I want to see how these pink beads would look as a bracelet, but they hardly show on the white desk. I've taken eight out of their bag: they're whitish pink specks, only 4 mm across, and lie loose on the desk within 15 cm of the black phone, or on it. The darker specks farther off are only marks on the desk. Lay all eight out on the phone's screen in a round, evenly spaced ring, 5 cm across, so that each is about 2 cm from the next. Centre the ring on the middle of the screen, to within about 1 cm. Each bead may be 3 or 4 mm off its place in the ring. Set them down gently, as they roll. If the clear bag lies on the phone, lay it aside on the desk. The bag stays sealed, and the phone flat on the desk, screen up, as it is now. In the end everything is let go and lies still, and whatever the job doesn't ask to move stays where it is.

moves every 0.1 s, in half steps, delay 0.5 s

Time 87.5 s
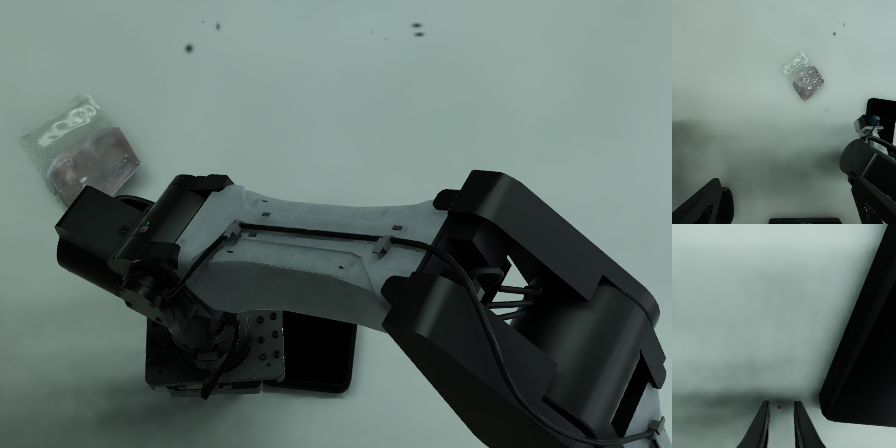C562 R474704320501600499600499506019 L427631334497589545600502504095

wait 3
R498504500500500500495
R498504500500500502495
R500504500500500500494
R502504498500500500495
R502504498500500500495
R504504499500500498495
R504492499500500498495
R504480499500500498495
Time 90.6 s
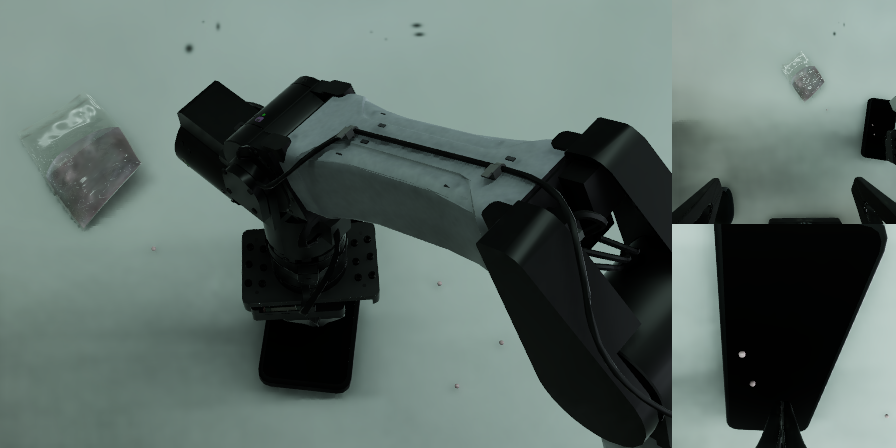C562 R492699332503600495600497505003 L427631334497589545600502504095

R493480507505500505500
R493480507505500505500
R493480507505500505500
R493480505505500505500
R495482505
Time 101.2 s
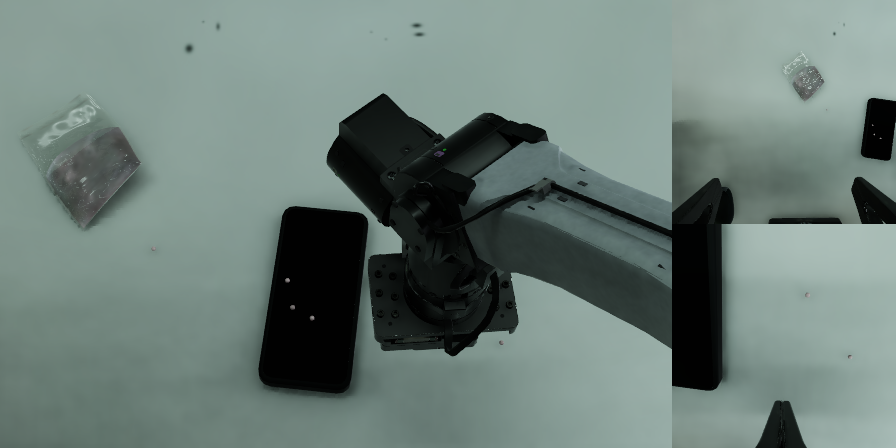C562 R513693326499600500600501508003 L427631334497589545600502504095

R478508501496506498500
R488514497
R493512495
R493514495
R495510493
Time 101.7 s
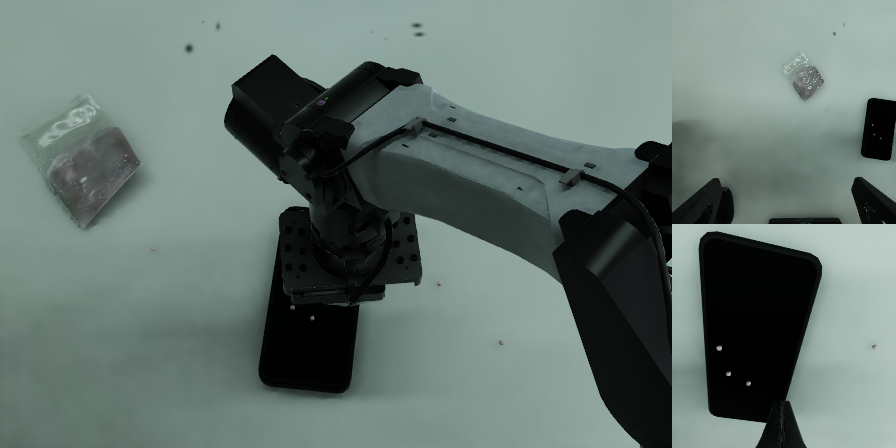C562 R497695336500600500600500508003 L427631334497589545600502504095

R495506491
R495500491
R495498491
R497498492
R497498490
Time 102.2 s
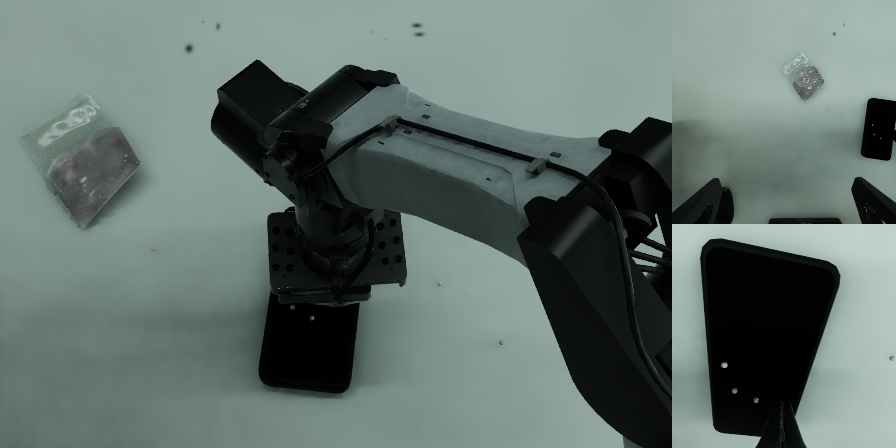C562 R496698336500600499600500507003 L427631334497589545600502504095

R497498492
R499498494
R500498496
R502498496
hold
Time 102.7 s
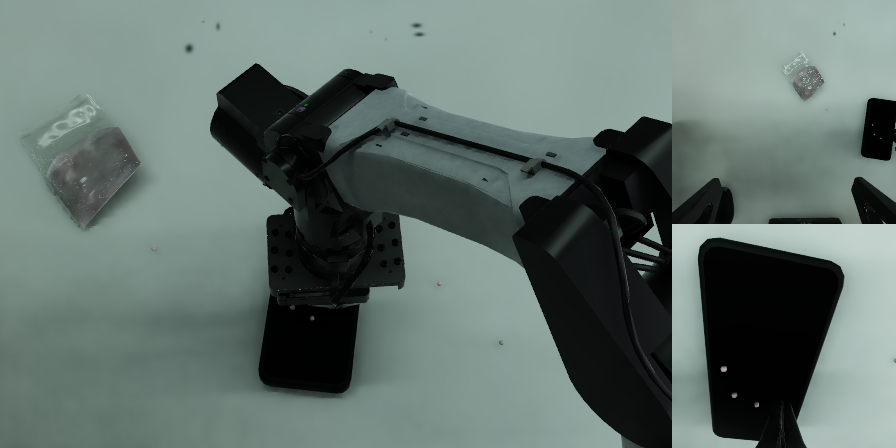C562 R496698336500600500600500506003 L427631334497589545600502504095

hold
hold
hold
hold
R498506500
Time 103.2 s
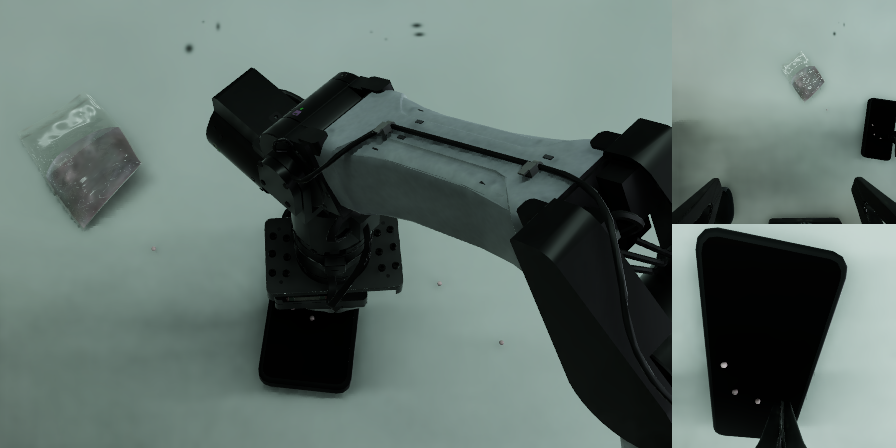C562 R496698335501600499600499505003 L427631334497589545600502504095

R496512500
R496516500
R496520500
R498518500
R498514500
R498510500
R500508500
R500506500
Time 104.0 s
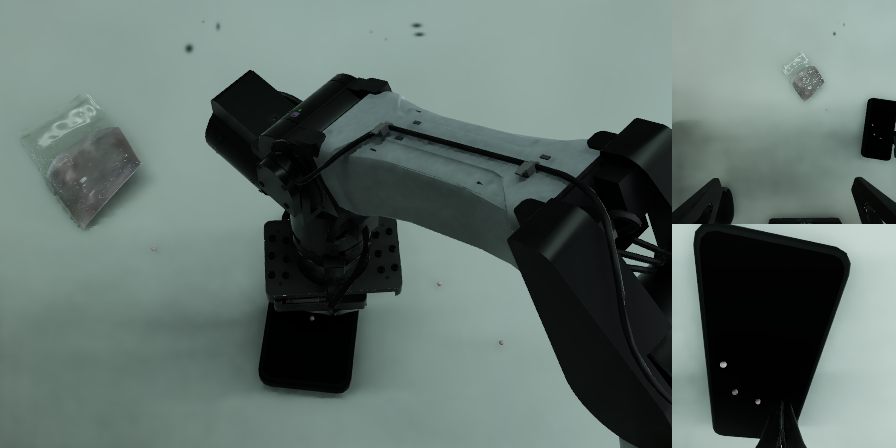C562 R496699335501600498600499506003 L427631334497589545600502504095

hold
hold
hold
hold
hold
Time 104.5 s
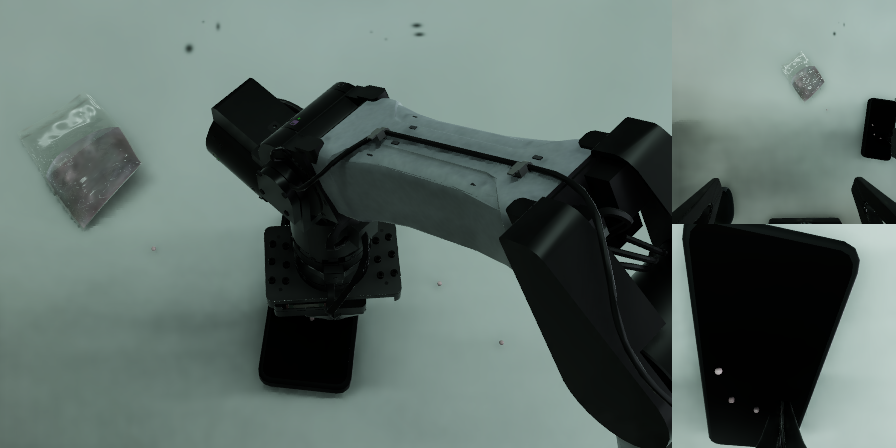C562 R496701335501600499600500506003 L427631334497589545600502504095

R502500498500500500514
R502498498500500500512
R500492500500500500507
R500484500
R500470500
R500456500
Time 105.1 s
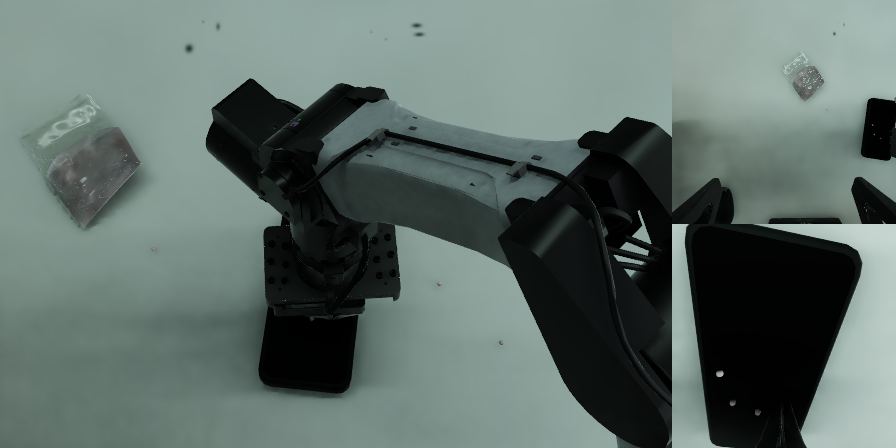C562 R495701335500600499600500506007 L427631334497589545600502504095

R498446502
R496438503
R510444499503500504506
R527448495503500504506
R560458487
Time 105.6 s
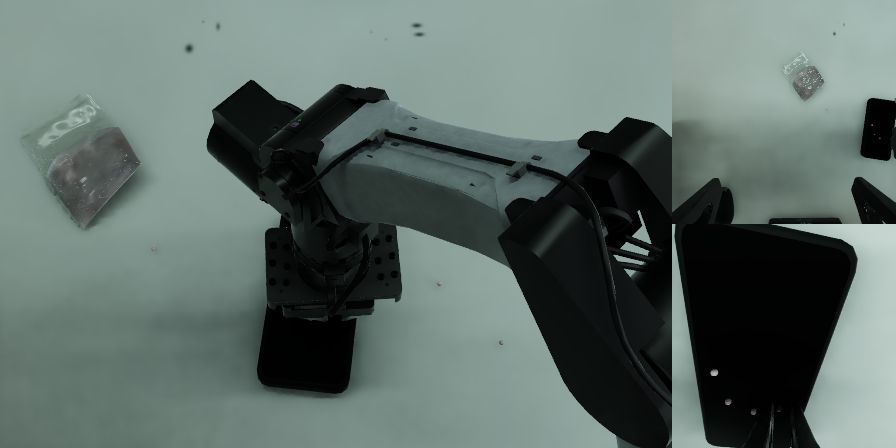C562 R496700334502600498600499506014 L427631334497589545600502504095

R591470481
R618480478
R621480483504496502500
R613486484505492505500
R604492487507490505500
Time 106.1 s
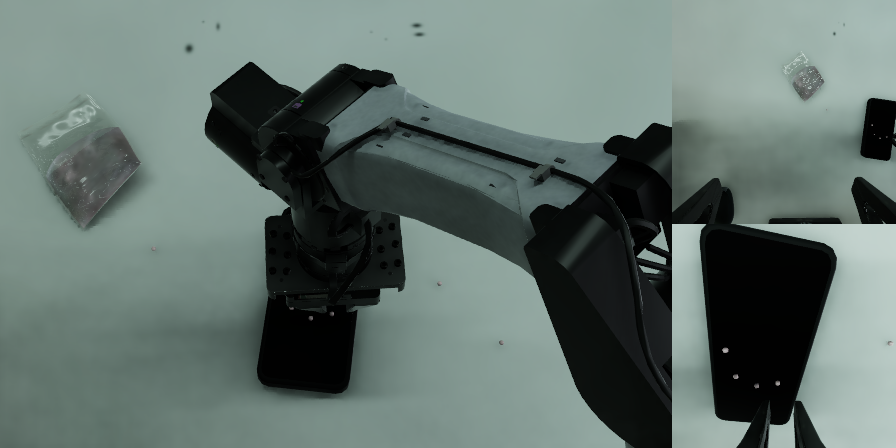C562 R497695334501600498600499505019 L427631334497589545600502504095

R580510492507488505500
R559524497508488503500
R527530507508488503500
R510530513508490503500
R500520520509492505500
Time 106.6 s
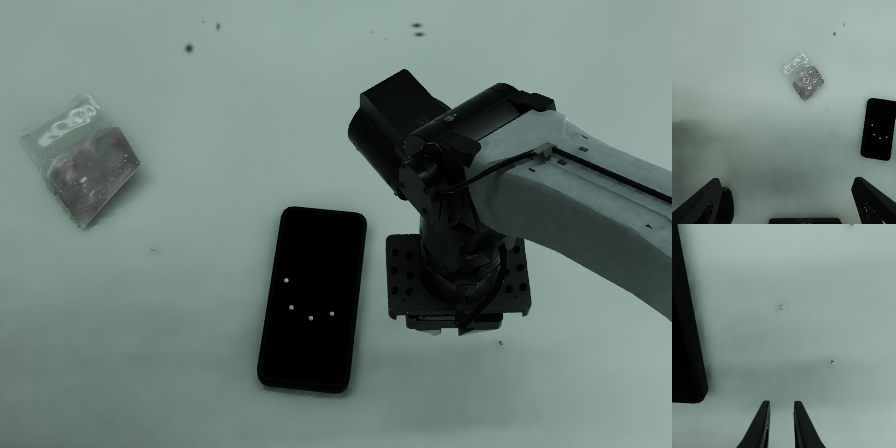C562 R523694327501600496600499501019 L427631334497589545600502504095

R498520518508494503500
R500512514506496503500
R501504512506498503500
R501498510
R501496508
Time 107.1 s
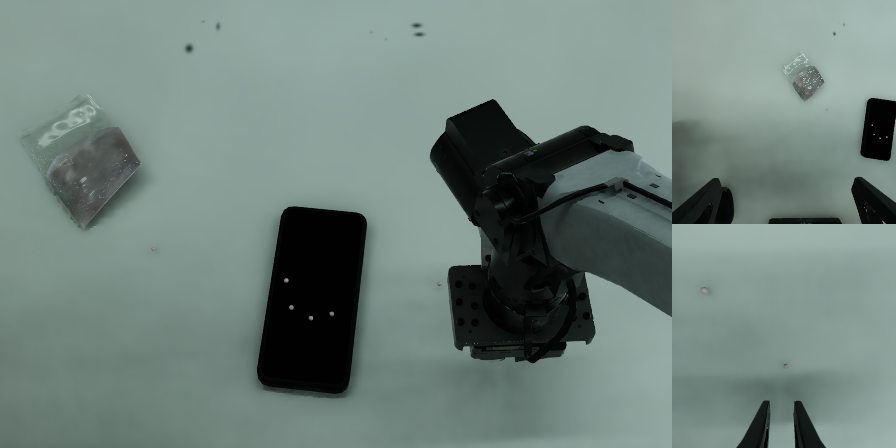C562 R531699325501600496600499504019 L427631334497589545600502504095

R503496506
R503496506
R503496504
R500496504
R500496502
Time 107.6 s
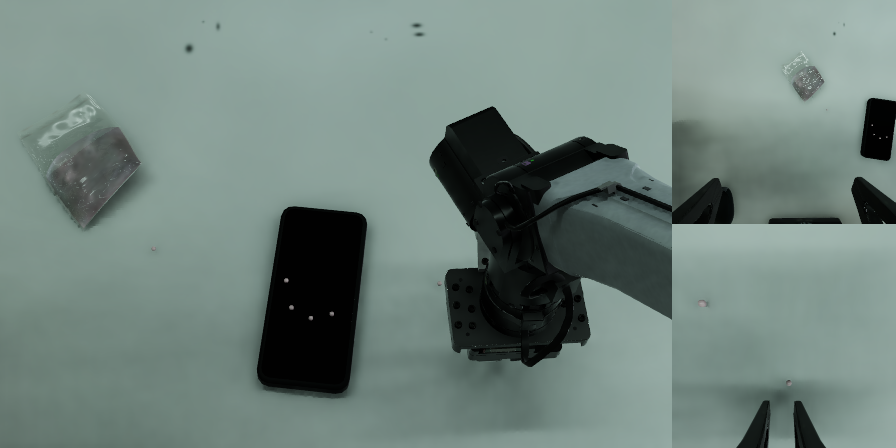C562 R530702326500600498600500505019 L427631334497589545600502504095

R500496502
R500496502
hold
hold
hold
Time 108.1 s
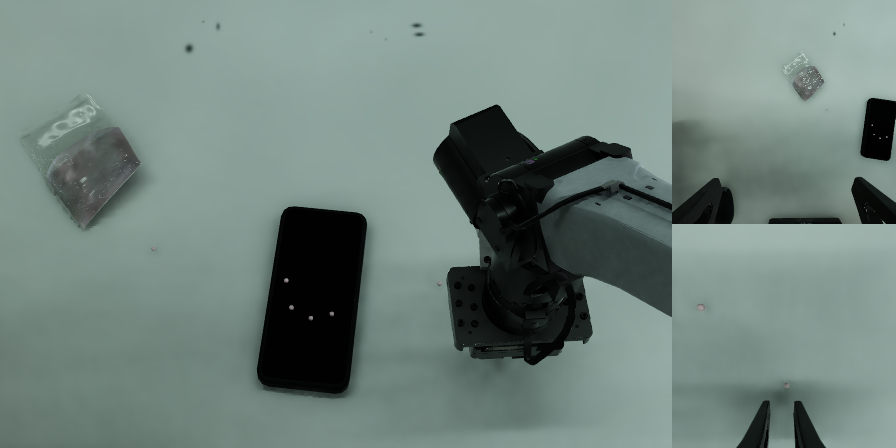C562 R531702326500600498600500506019 L427631334497589545600502504095

hold
R501484506
R503468510
R504474515
R504486521
R503504510
R501512506
R498516504
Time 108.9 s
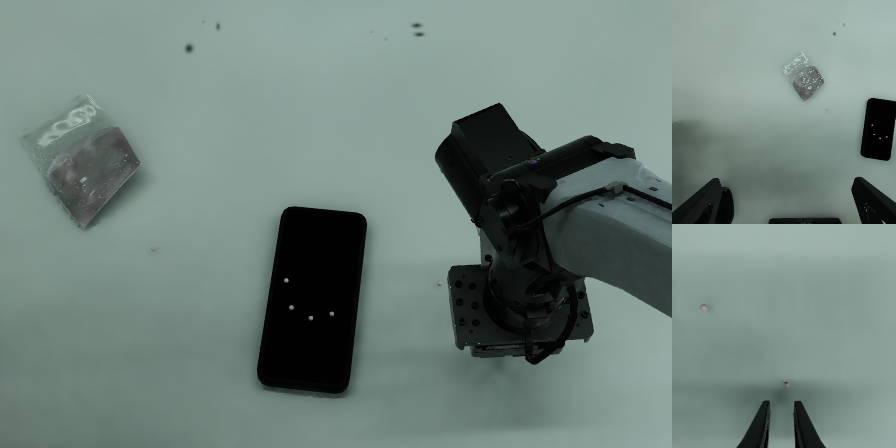C562 R531701327499600499600501506019 L427631334497589545600502504095

R498518504
R498516502
R500514498
R500512498
R500512498
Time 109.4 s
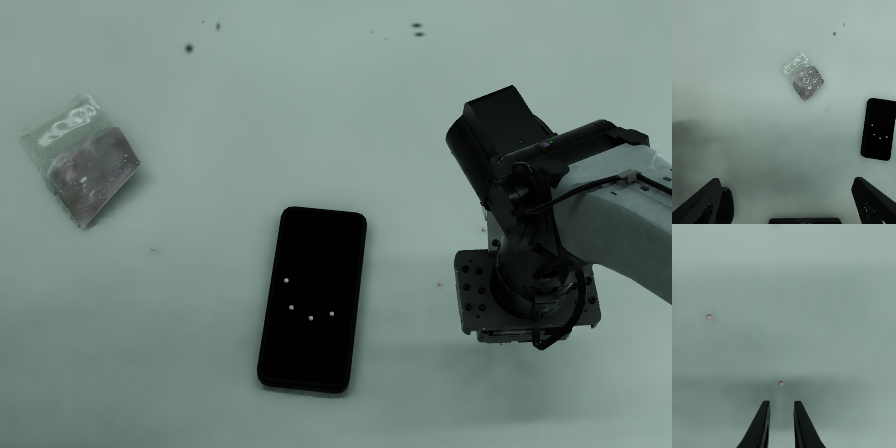C562 R532699329499600500600501505019 L427631334497589545600502504095

R500510496
R500510496
R500508496
R500506498
hold
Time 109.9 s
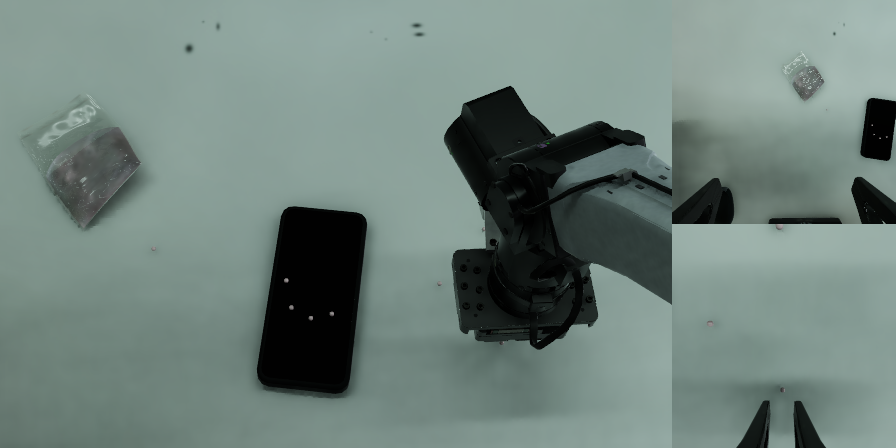C562 R531700330498600501600502506019 L427631334497589545600502504095

hold
hold
hold
R500506500
R500514498
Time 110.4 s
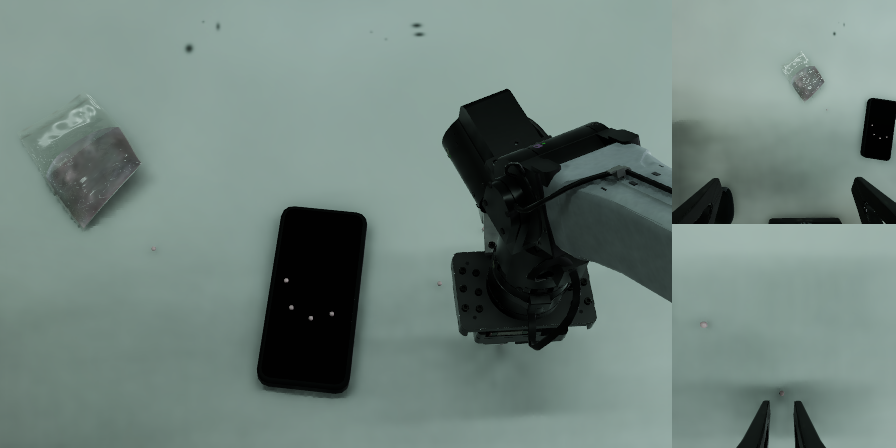C562 R532701329499600499600501506019 L427631334497589545600502504095

R500518498
R500518500
R497512506
R497510506
R497506506
R498504504
R498504504
R498504504
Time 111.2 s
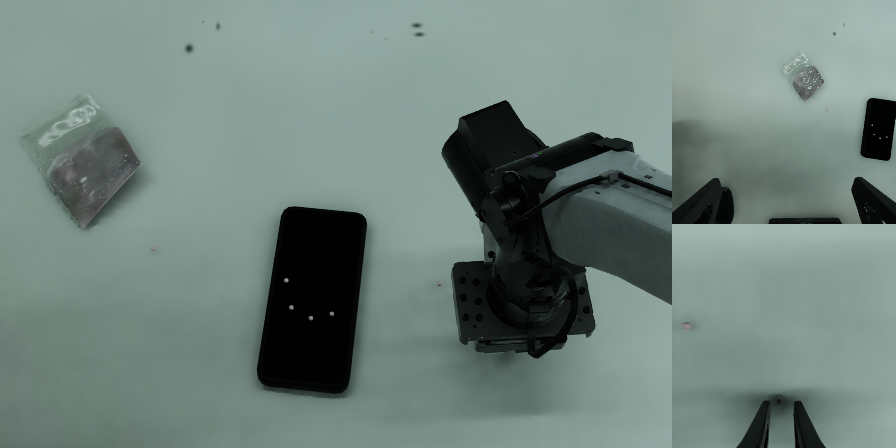C562 R532705329500600498600500506019 L427631334497589545600502504095

R498504504
R498504504
R498504504
R498504504
R498506504502500500495
R500506504502500500495
R500506504502500500494
R500506504502500500494
R498506504500500500495
R498506502500500500495
R498494502500500500495
R500482500500500500495
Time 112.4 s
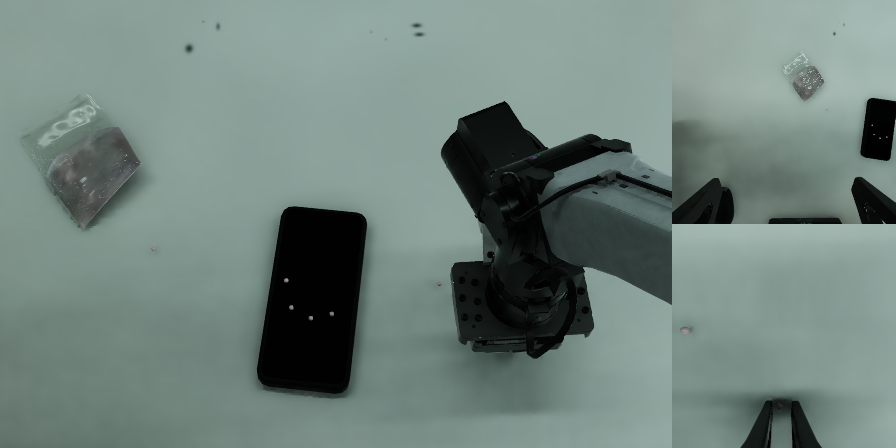C562 R532705329500600499600500506015 L427631334497589545600502504095

R500466500
R500450500
R498436504
R495428505504500502507
R483430504
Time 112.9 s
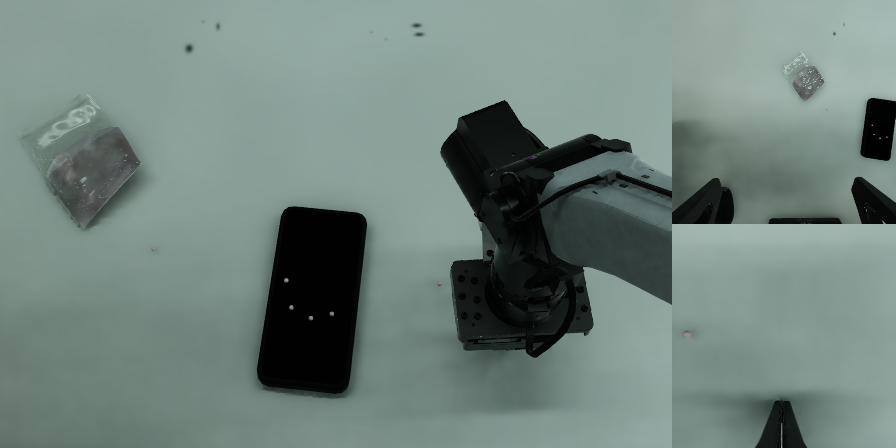C562 R532705329500600499600500506003 L427631334497589545600502504095

R471436505
R442452511
R417468516
R399486522496506500500
R388492526496508500500
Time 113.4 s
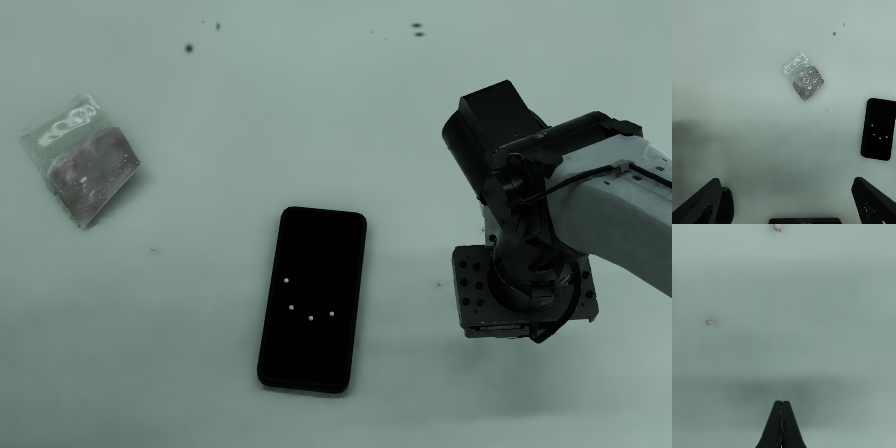C562 R531697330500600499600500506003 L427631334497589545600502504095

R389490531498510500500
R394490529500512500500
R421496520500512500500
R444502511498512500500
R473510503498510500500
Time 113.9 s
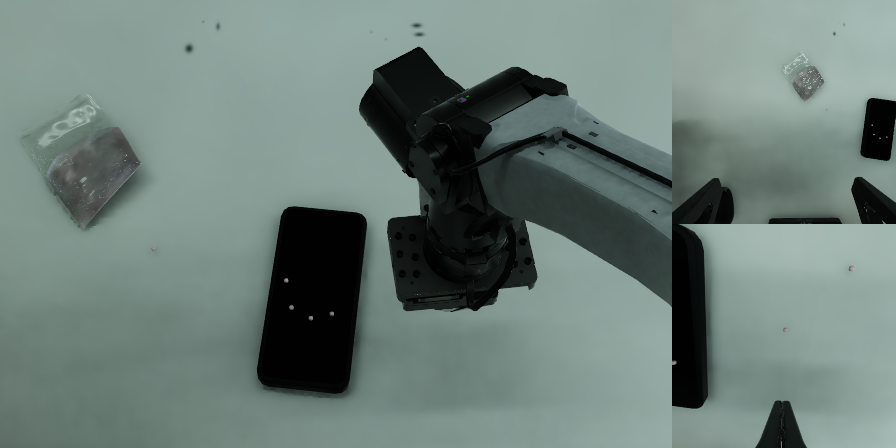C562 R515693334500600499599500511003 L427631334497589545600502504095

R486514502498508500500
R492512501500506502500
R492514501
R494508499
R496504500
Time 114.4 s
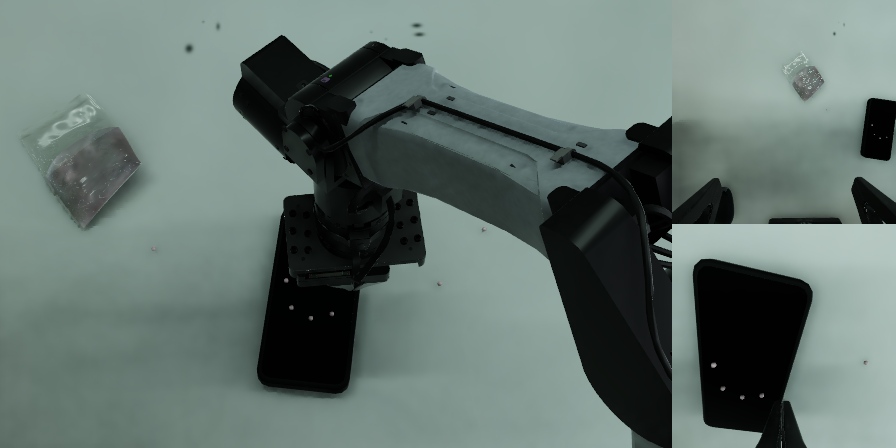C562 R499696339500600499600500509003 L427631334497589545600502504095

R496500500
R496500498
R496500498
R499500496
hold
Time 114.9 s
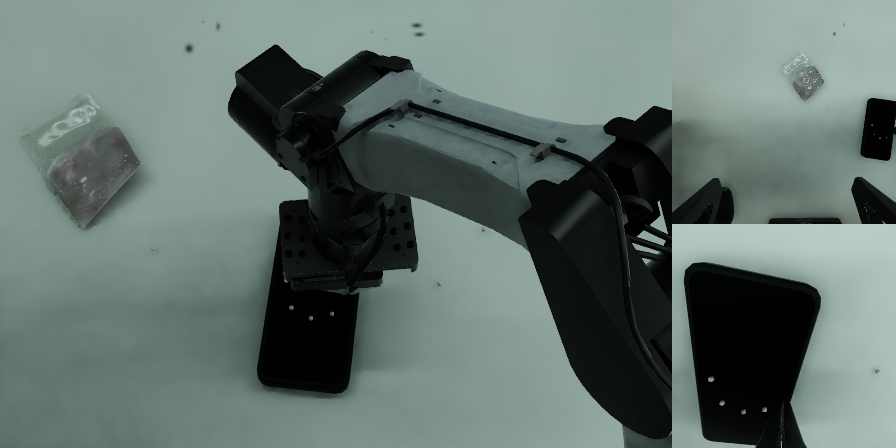C562 R498698339500600499600500508003 L427631334497589545600502504095

hold
hold
hold
hold
hold
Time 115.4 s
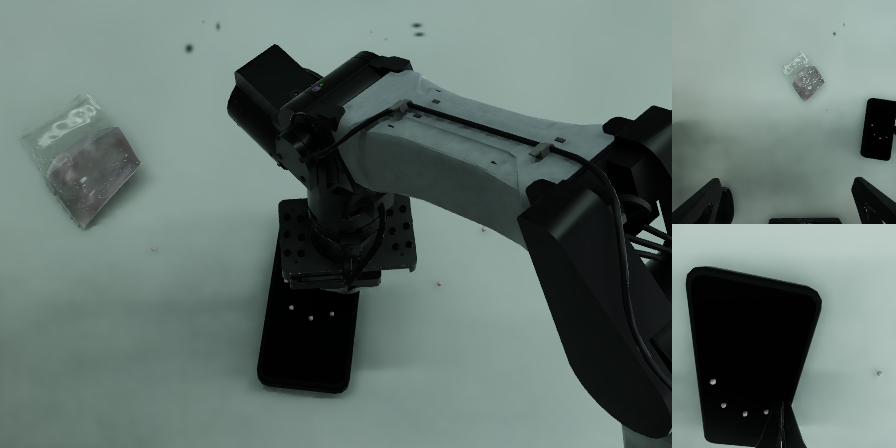C562 R498698340500600499600500507003 L427631334497589545600502504095

hold
R498506498
R497514496
R497518496
R496518498
R496512501
R495506505
R495502505
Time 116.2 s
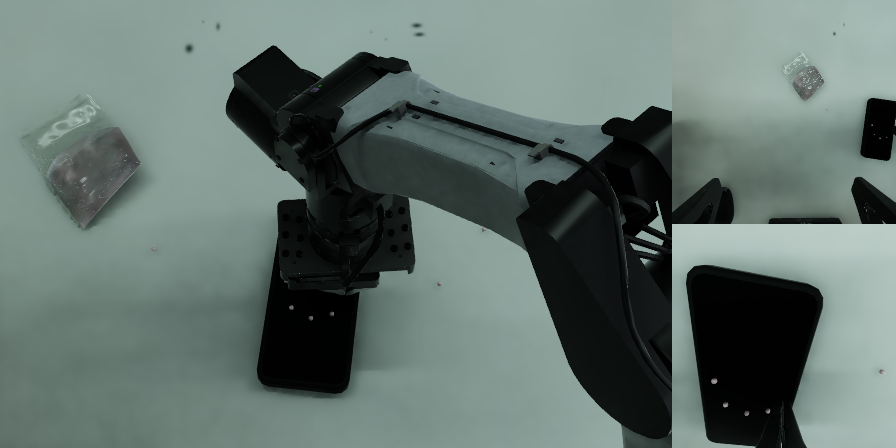C562 R498698339500600499600500506003 L427631334497589545600502504095

R497502506
R498502504
R498502504
R498502504
hold
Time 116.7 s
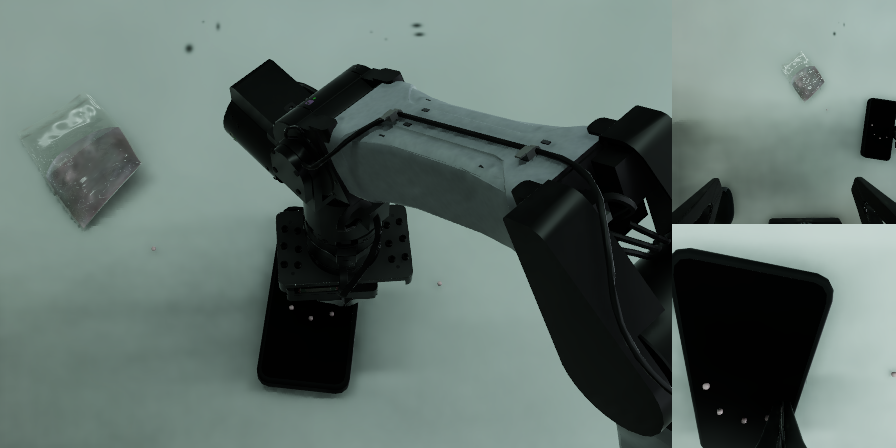C562 R498701338500600498600500506003 L427631334497589545600502504095

hold
hold
hold
R502498500500500498514
R502498500500500498512
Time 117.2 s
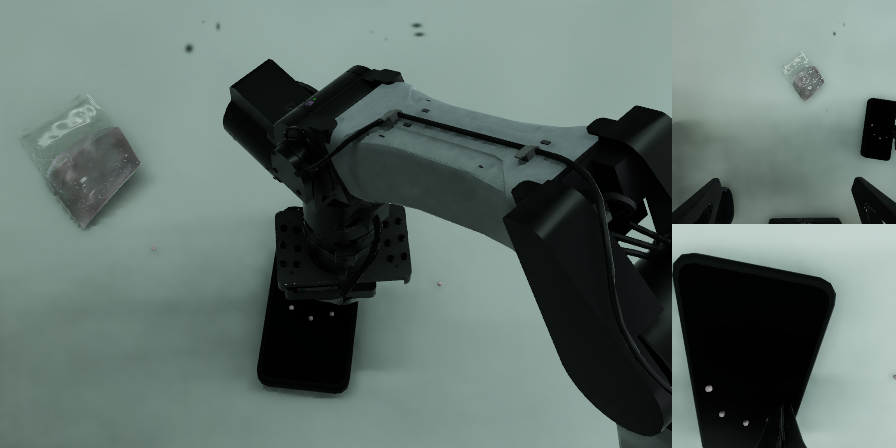C562 R497701338500600499600500506003 L427631334497589545600502504095

R500490500500500498507
R500484500
R500470500
R500456502
R498448504
R500444504
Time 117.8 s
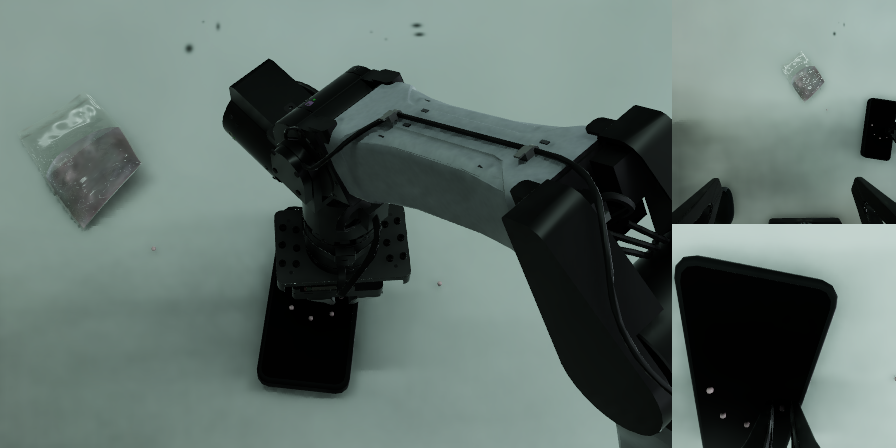C562 R497701338500600499600501506014 L427631334497589545600502504095

R522448503504500502506
R544452505504500502506
R580460508
R611470512
R608500509
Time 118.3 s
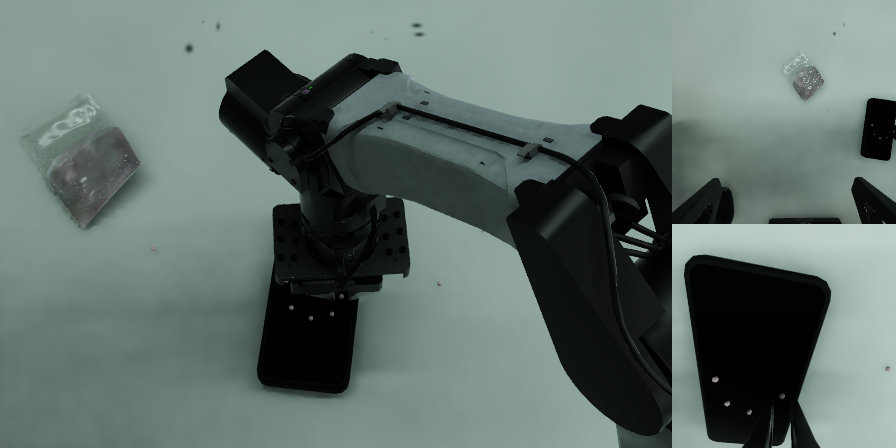C562 R497698338501600497600499506014 L427631334497589545600502504095

R585520511504492502500
R543530509506490503500
R512528514509490505500
R496518518511490505500
R494514517509492505500
